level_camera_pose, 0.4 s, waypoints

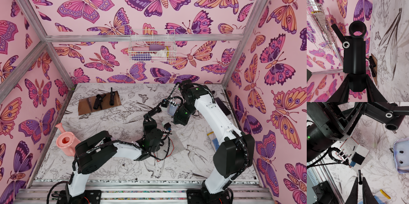R 108 689 423, -33 94 5, 41 9 91, 7. L -39 740 481, -20 7 98, -9 99 -9, 30. Camera 884, 0 78 62, 100 1 0
R527672356467594505541509591007 L490685370480507598491599491030

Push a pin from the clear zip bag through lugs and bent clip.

R516672366459590515565518574000 L490686369477507597491599491000
